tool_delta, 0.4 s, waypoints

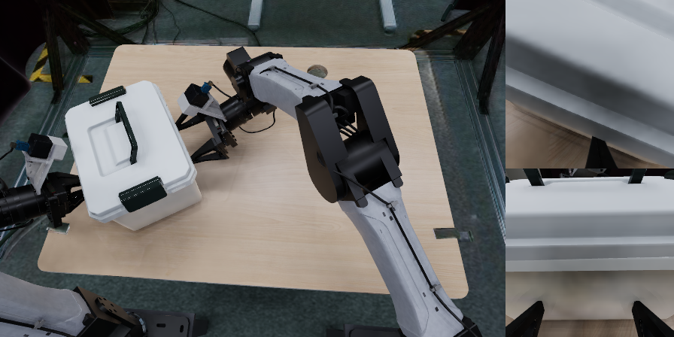R -155 522 317, -86 26 -43, -44 3 90, 86. L -318 518 227, 68 51 52, 70 -26 -67, 0. Camera 584, -3 90 44, 100 4 0

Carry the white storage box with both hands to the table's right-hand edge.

R570487501503506493499 L561528491492511498500
